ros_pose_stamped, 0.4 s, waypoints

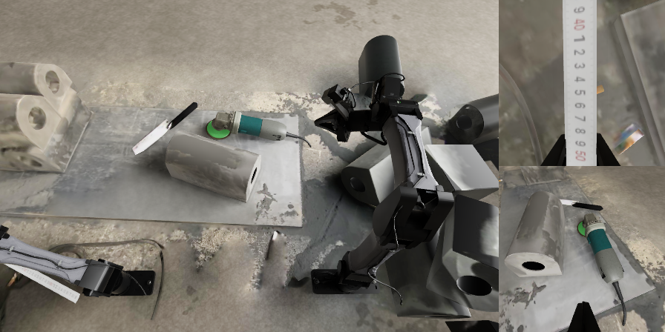R 400 -254 289, 37 78 -51, 90 -43 -1, 0. L 152 889 50, 14 30 -94, 92 -40 1, 25. Camera -107 -39 904, 51 -1 -86, -1 -100 1
right_pose: {position: {x: 0.4002, y: -0.2541, z: 0.2893}, orientation: {x: -0.735, y: -0.463, z: -0.417, w: 0.267}}
right_gripper: {position: 0.0000}
left_pose: {position: {x: 0.1520, y: 0.8893, z: 0.0498}, orientation: {x: -0.824, y: -0.541, z: -0.146, w: 0.089}}
left_gripper: {position: 0.0246}

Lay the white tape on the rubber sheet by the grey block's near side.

right_pose: {position: {x: 0.4002, y: -0.2541, z: 0.2894}, orientation: {x: -0.734, y: -0.464, z: -0.418, w: 0.266}}
left_pose: {position: {x: 0.1496, y: 0.8911, z: 0.0721}, orientation: {x: -0.824, y: -0.536, z: -0.151, w: 0.099}}
left_gripper: {position: 0.0000}
